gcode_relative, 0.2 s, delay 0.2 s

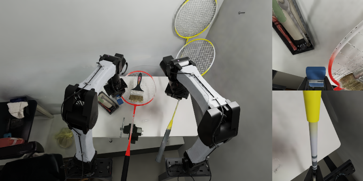R 289 -198 173, 2 -33 -94, -48 -83 28, 6. L 329 109 115, -9 -7 -99, 49 -87 2, 26. Camera -98 39 859, 53 -3 -85, -2 -100 3

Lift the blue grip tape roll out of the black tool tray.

T1 G91 G1 X-8.7 Y18.2 Z-32.2 A9.1 B0.6 C6.6 S0.0
T2 G91 G1 X-1.0 Y-14.4 Z5.8 A0.8 B-1.4 C-3.6 S19.2
